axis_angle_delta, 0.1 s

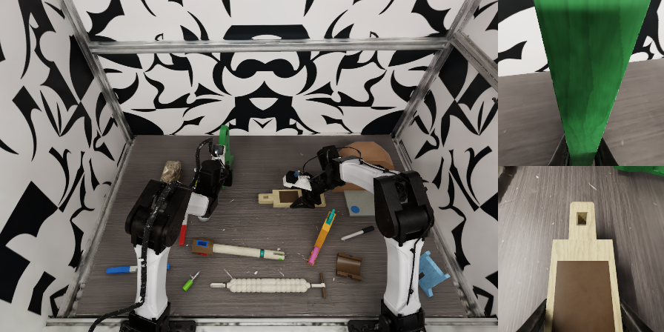R 408 -90 50, 0 71 -71, 100 1 2, 60. L 533 154 84, 93 -17 -33, -19 -98 -1, 20. Camera -126 59 882, 63 0 -78, 0 -100 0

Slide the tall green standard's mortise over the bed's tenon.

right position: 0.0 0.2 -2.2; rotation: -0.35 0.81 -0.47 1.5; gripper: 4.6
left position: -2.7 -1.6 2.5; rotation: -0.27 -0.82 0.50 5.4; gripper: 0.5
